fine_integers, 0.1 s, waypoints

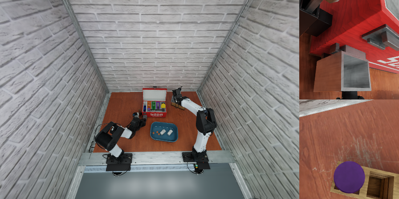R 504 -224 136, 67 -22 -71, -31 -95 0, 52. L 314 107 48, 71 -48 -52, -1 -74 67, 14. Camera -124 69 906, 63 -1 -77, -2 -100 0
50395,-22379,13638,27595,-4331,11426,5235,31435,10665,4795,22460,3551,9388,1397

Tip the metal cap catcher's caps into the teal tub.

50391,-22380,13634,27604,-4315,11361,5283,31235,10669,4595,22507,3459,9237,4350
